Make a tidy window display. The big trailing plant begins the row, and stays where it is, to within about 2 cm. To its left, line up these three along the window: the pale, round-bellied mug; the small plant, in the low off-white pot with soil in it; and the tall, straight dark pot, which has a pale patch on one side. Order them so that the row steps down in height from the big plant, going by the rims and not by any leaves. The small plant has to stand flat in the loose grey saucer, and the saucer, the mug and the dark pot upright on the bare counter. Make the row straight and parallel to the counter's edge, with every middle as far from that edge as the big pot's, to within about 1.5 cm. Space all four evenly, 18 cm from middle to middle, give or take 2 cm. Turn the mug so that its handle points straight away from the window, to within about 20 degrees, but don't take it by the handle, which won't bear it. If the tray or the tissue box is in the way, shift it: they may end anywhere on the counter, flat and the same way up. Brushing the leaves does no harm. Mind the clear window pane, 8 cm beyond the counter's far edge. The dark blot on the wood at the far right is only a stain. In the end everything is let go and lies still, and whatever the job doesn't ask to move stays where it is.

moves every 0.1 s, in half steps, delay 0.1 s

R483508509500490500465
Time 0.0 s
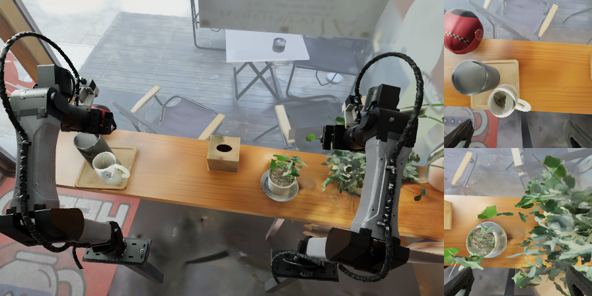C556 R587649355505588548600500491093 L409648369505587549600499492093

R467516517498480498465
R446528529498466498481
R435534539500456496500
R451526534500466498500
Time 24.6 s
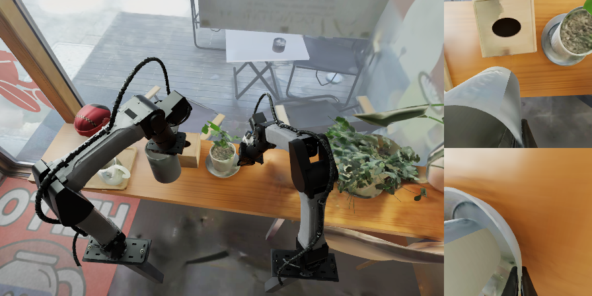C556 R519719378452588497588547492005 L465670358507597524598497482008

R500504520508502497496 L542548478500514498493
R501500512 L541554487500514496493
R502500506 L541564487500514498493
R504500504 L537560485498514500493
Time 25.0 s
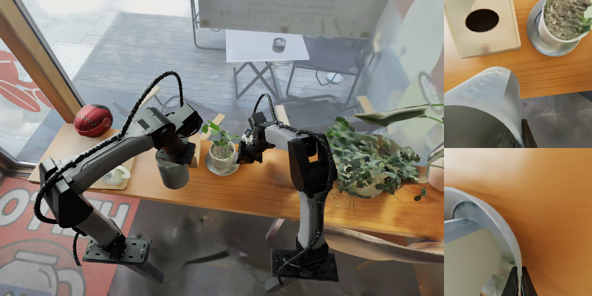C556 R518719380452588501588548493005 L471677356510597524597497475008

R504500504 L531554487498512500493
L523552492498510500493
L515554493496508500493
L511550489494508502493
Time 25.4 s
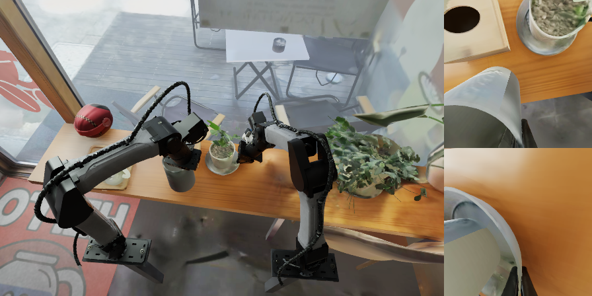C556 R519719381453588502588547494005 L475683355512596525595496470008

L511544489494508502493
L509536489494506502493
L509536487494506502493
L507538485494506502493
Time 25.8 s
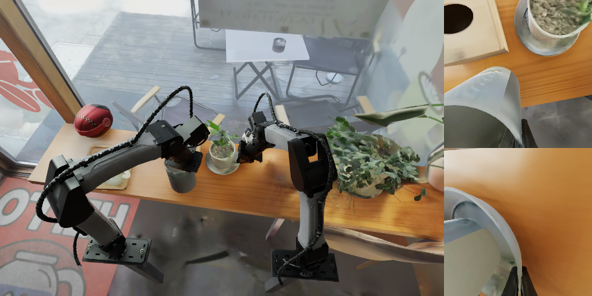C556 R519719381453588502588547494005 L476686356512596525595496469008

R500500496 L505542484494506502493
L503542484492504503493
L503534484494504502493
L503526486494504502493
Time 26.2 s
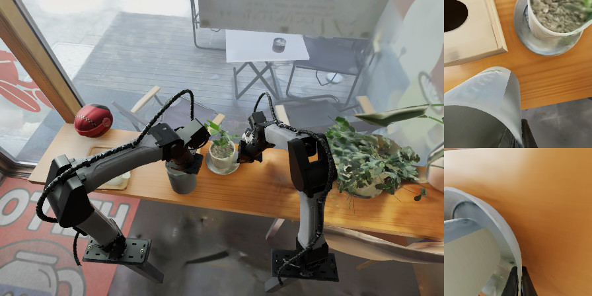C556 R519719381453588502588547494005 L476689356512596525595496469008

L505522486494504502493
L503522484494504502493
L503522484492504503493
L503522484492504503493
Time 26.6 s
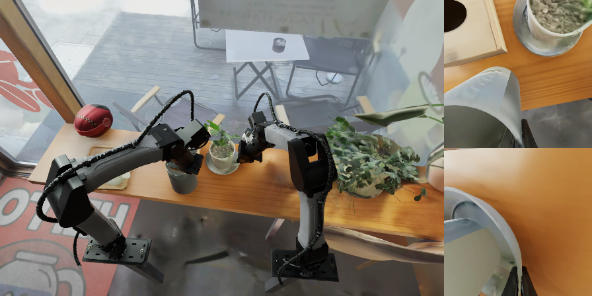C556 R519719381453588502588547494005 L476689356513596525595496469008

L501520486494504502493
L499516488494502502493
L499508492
hold
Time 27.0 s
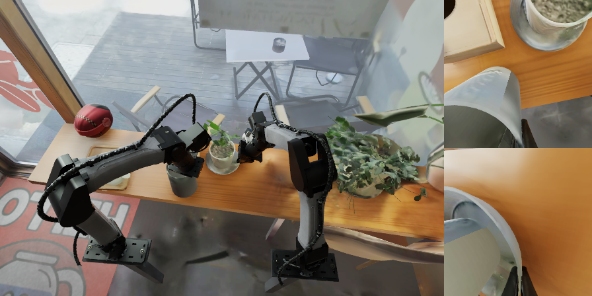C556 R519719381453588502588547494005 L477692354512597523594496467008

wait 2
L500500500500500500540
L500500500500500500540
R500498500500500500518 L500500498500500500528
R500498500500500500518
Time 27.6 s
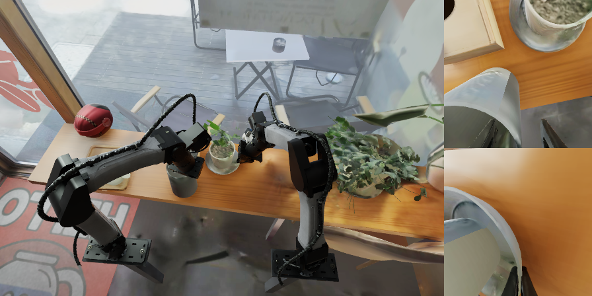C556 R519719381453588502588547494005 L477692354512596523594496467046

R500498500502500500514
hold
L496472498
L494444499
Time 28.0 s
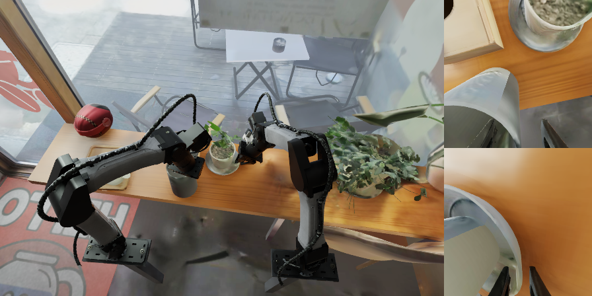C556 R519720380454589501588546492022 L477692354512596523594496467047

R500484504 L475430514502496502500
R502472502 L452436522504492506500
R504466502 L439460519503492508500
R506456501 L422472527507488509500
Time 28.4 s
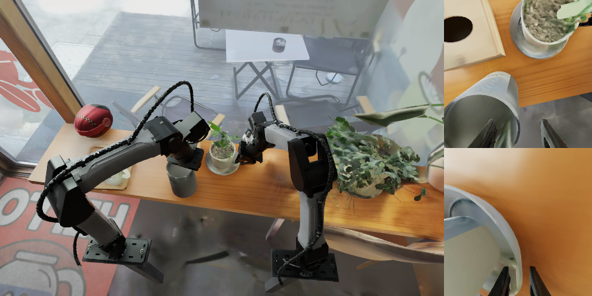C556 R519719380454589501588546492022 L476681357514595527595495468047

R506448501 L416478533509488509500
R506446500 L411480539513486507500
R506458500 L432492528509490507500
R514450497 L432500522509492507505
